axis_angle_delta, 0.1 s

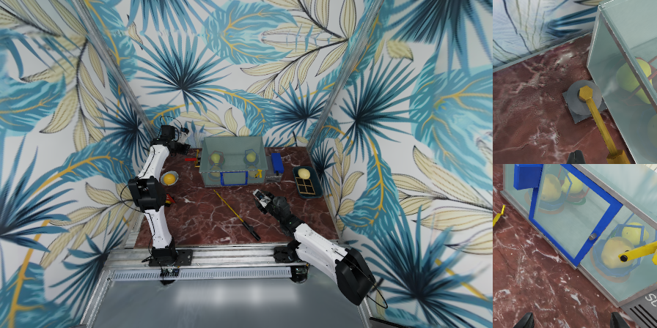R 265 -136 149, 78 51 -37, 62 -69 37, 55. L 554 286 206, 58 -23 -78, -38 -93 -1, 0. Camera -105 -34 923, 60 -4 -80, -3 -100 3

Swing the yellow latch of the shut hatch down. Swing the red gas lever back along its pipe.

right position: 2.9 -1.3 3.1; rotation: 0.55 -0.36 -0.75 18.4; gripper: 5.6
left position: 0.0 -0.3 0.0; rotation: -0.30 0.02 -0.95 0.8
